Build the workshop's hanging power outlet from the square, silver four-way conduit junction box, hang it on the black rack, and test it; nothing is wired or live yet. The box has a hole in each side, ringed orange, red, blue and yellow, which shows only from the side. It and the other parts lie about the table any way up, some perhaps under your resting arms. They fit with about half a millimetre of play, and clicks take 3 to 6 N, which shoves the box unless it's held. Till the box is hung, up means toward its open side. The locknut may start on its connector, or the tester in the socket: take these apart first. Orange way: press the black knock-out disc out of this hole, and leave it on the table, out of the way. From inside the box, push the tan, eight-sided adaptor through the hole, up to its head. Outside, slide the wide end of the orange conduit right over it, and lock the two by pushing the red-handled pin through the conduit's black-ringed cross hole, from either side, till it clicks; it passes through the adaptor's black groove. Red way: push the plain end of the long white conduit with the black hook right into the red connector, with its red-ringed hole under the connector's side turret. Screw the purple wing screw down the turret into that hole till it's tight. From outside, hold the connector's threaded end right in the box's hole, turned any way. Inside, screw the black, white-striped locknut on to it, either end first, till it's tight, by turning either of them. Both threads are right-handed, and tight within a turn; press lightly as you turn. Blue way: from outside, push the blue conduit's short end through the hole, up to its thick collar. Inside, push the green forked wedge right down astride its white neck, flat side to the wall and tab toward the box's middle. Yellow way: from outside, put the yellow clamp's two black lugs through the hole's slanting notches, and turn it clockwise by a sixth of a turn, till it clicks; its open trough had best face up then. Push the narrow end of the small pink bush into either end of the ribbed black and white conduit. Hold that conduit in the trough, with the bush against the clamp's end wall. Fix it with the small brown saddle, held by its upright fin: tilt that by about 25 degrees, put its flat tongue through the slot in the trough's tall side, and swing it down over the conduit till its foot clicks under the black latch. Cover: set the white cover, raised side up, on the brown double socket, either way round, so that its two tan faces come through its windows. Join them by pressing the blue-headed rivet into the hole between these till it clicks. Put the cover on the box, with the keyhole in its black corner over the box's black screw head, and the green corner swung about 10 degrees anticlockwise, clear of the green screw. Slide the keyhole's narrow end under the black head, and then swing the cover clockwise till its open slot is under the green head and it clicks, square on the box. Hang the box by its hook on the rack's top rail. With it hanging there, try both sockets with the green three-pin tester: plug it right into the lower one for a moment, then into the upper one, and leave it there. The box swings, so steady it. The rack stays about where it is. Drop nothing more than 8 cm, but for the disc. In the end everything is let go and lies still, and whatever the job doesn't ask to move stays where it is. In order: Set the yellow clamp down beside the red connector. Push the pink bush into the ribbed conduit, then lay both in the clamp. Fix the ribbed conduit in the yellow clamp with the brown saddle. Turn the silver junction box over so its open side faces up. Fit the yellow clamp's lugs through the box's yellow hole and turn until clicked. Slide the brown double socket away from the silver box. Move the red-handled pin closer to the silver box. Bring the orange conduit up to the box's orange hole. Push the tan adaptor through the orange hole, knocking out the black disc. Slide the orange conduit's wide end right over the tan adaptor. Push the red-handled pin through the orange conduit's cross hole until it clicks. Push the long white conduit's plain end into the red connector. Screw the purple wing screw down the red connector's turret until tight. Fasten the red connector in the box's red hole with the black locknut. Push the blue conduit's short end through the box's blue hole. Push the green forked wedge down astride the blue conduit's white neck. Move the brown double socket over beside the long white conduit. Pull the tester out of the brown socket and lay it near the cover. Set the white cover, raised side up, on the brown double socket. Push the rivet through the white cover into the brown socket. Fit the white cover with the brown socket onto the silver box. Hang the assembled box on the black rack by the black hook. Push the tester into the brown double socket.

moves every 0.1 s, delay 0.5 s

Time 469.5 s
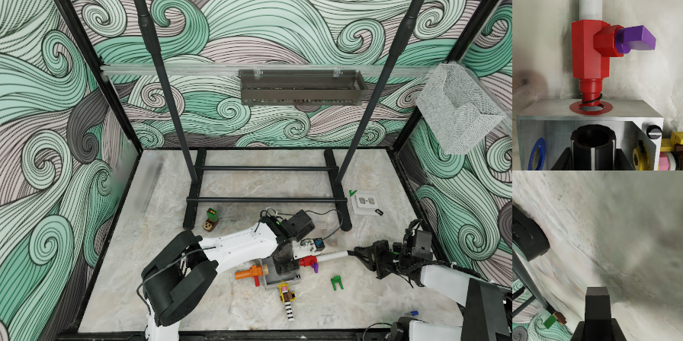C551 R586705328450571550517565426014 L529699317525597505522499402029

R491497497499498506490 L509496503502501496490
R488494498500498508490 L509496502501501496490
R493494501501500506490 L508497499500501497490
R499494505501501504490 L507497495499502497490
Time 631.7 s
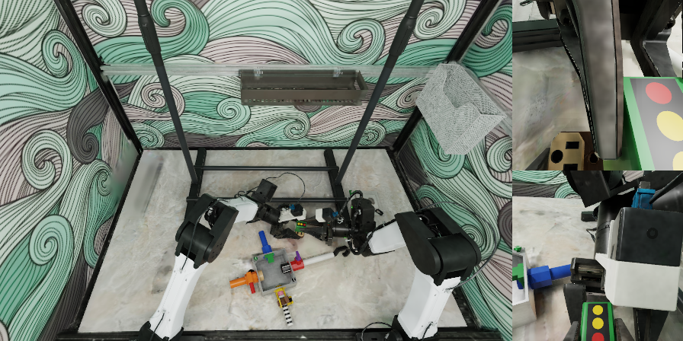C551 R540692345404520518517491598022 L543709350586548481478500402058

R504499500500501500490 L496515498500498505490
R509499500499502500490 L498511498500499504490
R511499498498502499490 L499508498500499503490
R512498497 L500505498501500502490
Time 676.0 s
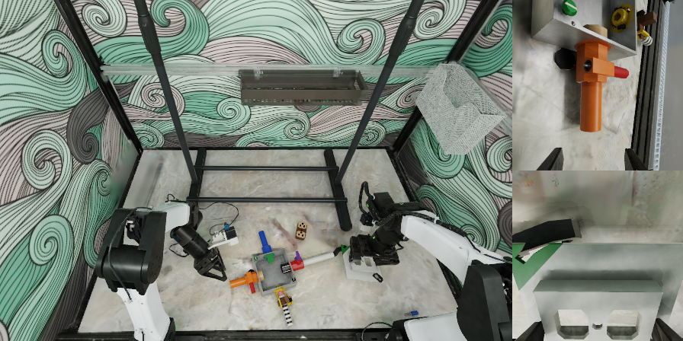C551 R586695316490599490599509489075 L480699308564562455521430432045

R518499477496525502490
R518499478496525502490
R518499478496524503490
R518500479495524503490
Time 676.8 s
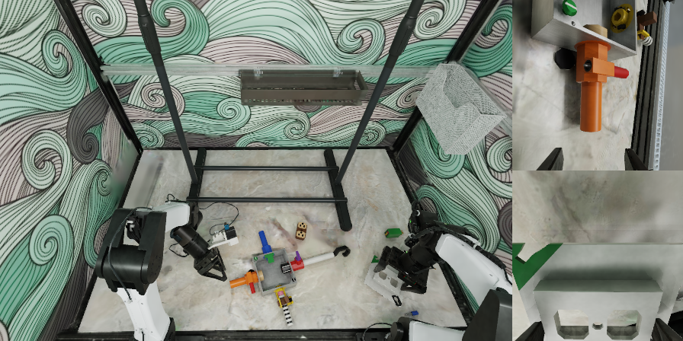C551 R602696303483598492578508438075 L480699308564562455521430432045

R518501478495523502490
R517501479495521502490
R511500485496515502490
R508501486496512502490
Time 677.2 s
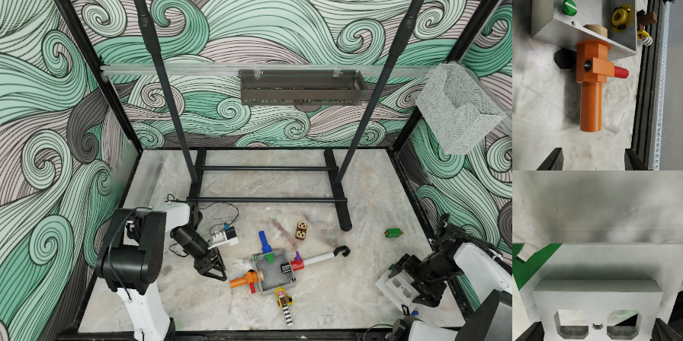C551 R610697297480598493558506419075 L480699308564562455521430432045

R507502487496511502490
R507502487496511503490
R506502488496509503490
R504502491496507502490
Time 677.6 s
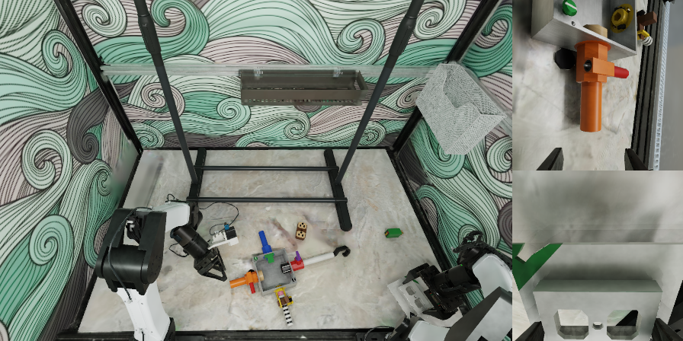C551 R617697292478597497535505406075 L480699308564562455521430432045

R503501492497506502490
R504501493497506502490
R505502492497507502490
R505502493497506501490
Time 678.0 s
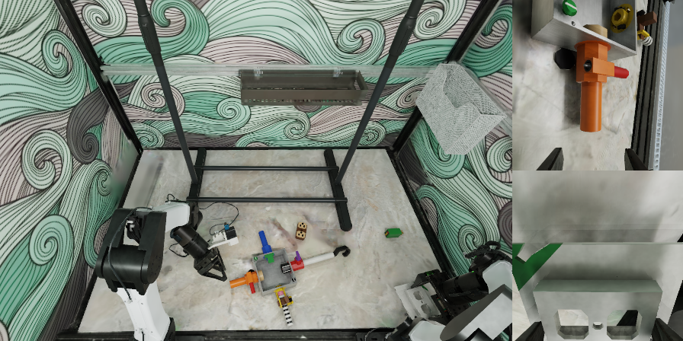C551 R620698289477597499523504403075 L480699308564562455521430432045

R504501495498504501490
R501500497498502501490
R500500498
hold
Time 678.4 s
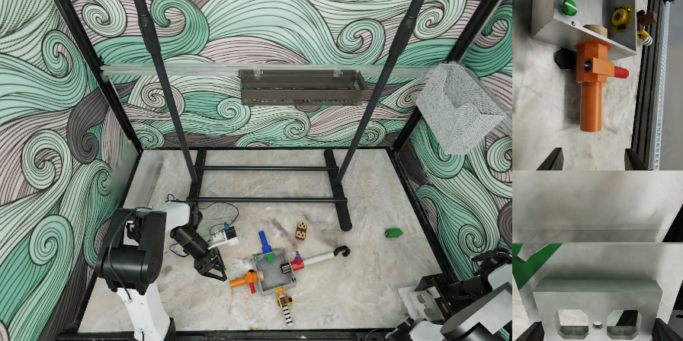C551 R622698287476597499516503401075 L480699308564562455521430432045

hold
hold
hold
hold
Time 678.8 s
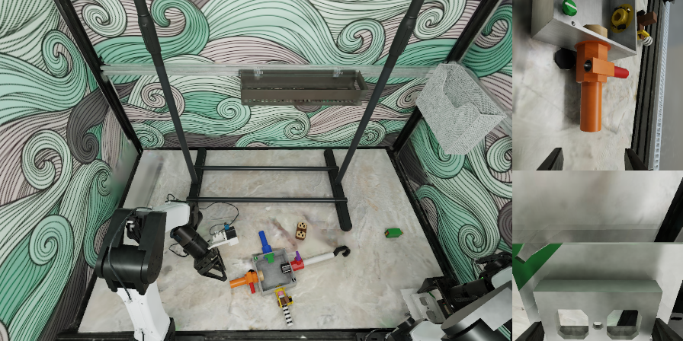C551 R623699286476597499512502401075 L480699308564562455521430432045

hold
hold
hold
hold
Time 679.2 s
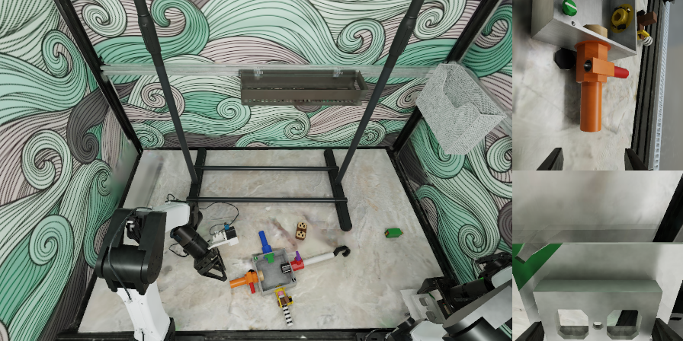C551 R623699285475597498512501401075 L480699308564562455521430432045

hold
hold
hold
R497496503500497500490
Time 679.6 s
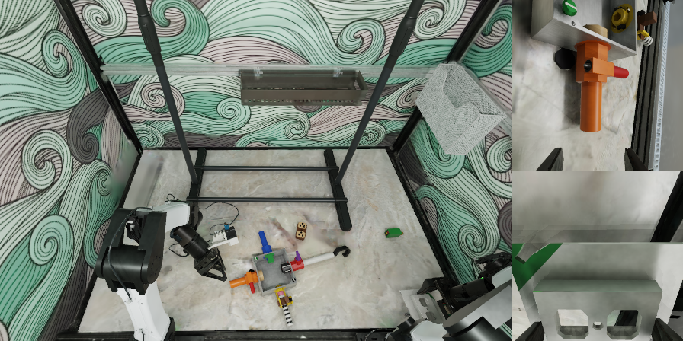C551 R623699285475597498512501401075 L480699308564562455521430432045

R494493506501493500490
R492491507501491500490
R491490508502490500490
R491490507502490499490
R491490508503489499490
R490490508503488499490
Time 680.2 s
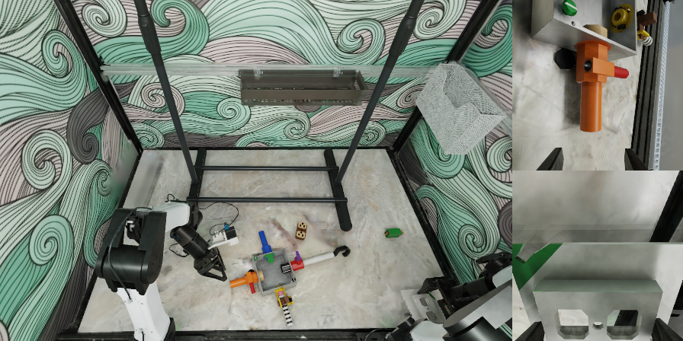C551 R623699285475597498512501401075 L480699308564562455521430432045

R490490508503488500490
R490491508503488500490
R490491508504488500490
R490492509504488500490
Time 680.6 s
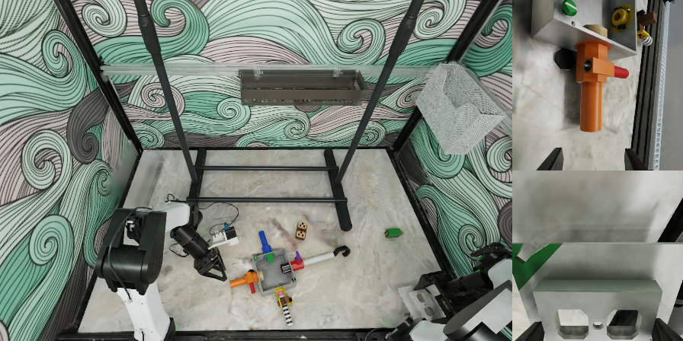C551 R621696288475597495521500402075 L480699308564562455521430432045

R489491510504487500490
R487490512504484500490
R485489514505481500490
R482487516506478501490
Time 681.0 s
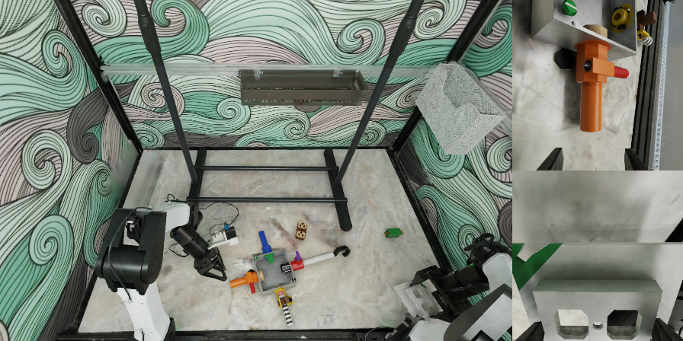C551 R618694290476597493532501405075 L480699308564562455521430432045

R480487518506477501490
R478487519506476501490
R478488519506475502490
R478489518505475502490
